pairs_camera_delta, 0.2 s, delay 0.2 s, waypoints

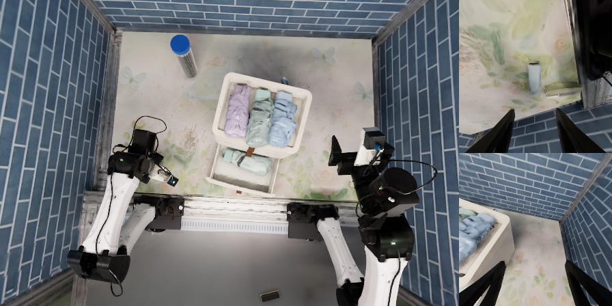R 327 -36 591, 4 -84 54, 98 -8 -19, 88. L -292 47 818, -19 7 98, -50 85 -16, 60. Camera 926, -1 -11 -99

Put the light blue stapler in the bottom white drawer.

R: position x=+7 y=-6 z=-14 rotation rx=+2.1 ry=-0.8 rz=+2.1 grip=+1 | L: position x=+2 y=+0 z=+3 rotation rx=+0.4 ry=+0.7 rz=-0.1 grip=+1
